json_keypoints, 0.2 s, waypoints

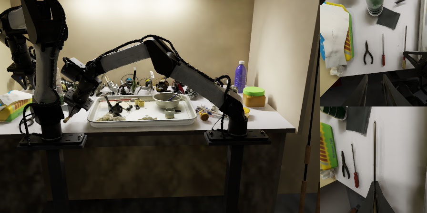R 197 291 35, 28 49 -83, -10 -84 -53, 3. L 189 432 152, 23 -3 -97, -13 -99 0, 34. Camera -938 -5 470, 94 -4 -34, -5 -100 0
{"right": {"points": [163.3, 232.7, 134.2, 197.7, 301.2, 41.2, 195.5, 281.6, 28.8]}, "left": {"points": [161.4, 435.6, 269.0, 185.0, 404.9, 152.3, 192.2, 458.2, 152.1]}}

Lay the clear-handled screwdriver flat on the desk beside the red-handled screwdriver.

{"right": {"points": [157.5, 237.9, 118.5, 195.3, 311.7, 29.9, 192.1, 281.8, 10.8]}, "left": {"points": [161.6, 434.6, 269.1, 185.1, 404.5, 152.1, 192.2, 458.4, 152.3]}}
